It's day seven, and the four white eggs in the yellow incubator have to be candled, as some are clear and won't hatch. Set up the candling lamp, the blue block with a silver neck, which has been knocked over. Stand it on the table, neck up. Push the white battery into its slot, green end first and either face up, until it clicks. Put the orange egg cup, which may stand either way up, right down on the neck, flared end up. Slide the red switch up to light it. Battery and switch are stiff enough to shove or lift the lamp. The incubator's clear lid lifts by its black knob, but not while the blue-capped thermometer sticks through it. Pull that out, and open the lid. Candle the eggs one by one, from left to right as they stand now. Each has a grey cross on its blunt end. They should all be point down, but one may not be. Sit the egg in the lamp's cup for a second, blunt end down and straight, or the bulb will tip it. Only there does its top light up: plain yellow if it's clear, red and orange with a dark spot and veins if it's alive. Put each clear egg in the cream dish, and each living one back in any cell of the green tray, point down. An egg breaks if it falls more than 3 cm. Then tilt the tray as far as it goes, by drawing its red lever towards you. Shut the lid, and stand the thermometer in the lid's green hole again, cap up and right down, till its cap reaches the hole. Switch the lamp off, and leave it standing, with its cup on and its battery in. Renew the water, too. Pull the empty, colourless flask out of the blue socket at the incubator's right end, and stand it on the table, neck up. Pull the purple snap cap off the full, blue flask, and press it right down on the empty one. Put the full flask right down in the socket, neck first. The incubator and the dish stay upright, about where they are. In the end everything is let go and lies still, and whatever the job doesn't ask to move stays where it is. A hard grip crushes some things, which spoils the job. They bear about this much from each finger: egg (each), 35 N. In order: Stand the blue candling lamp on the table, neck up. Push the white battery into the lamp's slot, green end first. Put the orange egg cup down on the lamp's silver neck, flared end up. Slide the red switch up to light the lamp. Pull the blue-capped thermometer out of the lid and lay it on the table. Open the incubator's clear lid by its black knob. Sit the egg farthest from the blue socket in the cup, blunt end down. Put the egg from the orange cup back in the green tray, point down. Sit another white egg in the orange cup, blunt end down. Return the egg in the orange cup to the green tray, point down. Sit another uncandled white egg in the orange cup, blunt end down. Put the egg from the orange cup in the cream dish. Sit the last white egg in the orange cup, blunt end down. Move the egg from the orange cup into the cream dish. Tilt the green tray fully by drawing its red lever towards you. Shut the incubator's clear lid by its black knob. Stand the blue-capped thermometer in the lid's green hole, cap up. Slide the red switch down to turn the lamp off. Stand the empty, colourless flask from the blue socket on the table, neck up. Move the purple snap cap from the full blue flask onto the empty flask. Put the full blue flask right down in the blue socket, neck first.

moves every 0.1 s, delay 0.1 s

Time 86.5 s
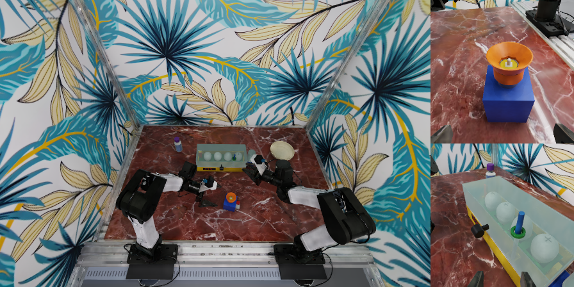C551 R535688370423525559560498580033 L506701334591537483481501402090

R494491522502509506500 L498482511496483505500
R501493511502506504500 L500480514494478507500
R501495506502504502500 L501473516494473508500
R500498503 L502469521495471507500
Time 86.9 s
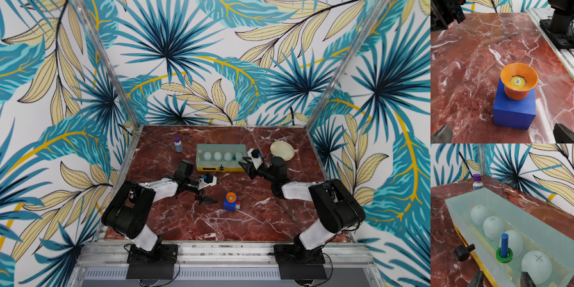C551 R533686374426521563565500576033 L506693336592540496497498400090

R500500502 L502474523494469507500
L499480524492467508500
L498485525492466508500
L497485527493465508500
